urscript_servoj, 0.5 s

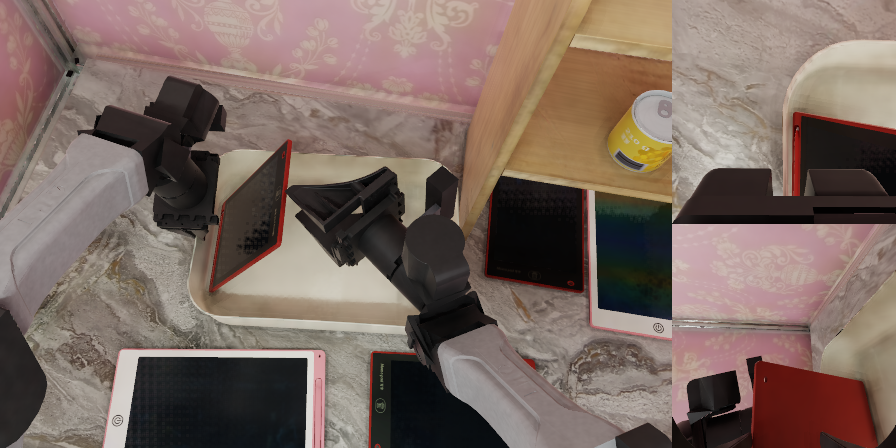R joints 32 125 77 42 -19 83, 457 93 170, 62 78 -10, 0 -13 -99, 59. L joints -8 127 108 -58 -3 -16, 438 237 66, 23 2 -97, 14 -99 1, 2. Camera 165 -6 775, 42 8 -91, 19 -98 1
servoj([0.5619, 2.1846, 1.3486, 0.7265, -0.3325, 1.4482]) # right
rq_move(52) # right
servoj([-0.1467, 2.2120, 1.8857, -1.0170, -0.0545, -0.2853]) # left
rq_move(248) # left

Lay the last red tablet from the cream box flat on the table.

servoj([0.5423, 2.1459, 1.3046, 0.6888, -0.2905, 1.3894]) # right
rq_move(55) # right
servoj([-0.1357, 2.2151, 1.8871, -1.0193, -0.0767, -0.2917]) # left
rq_move(255) # left
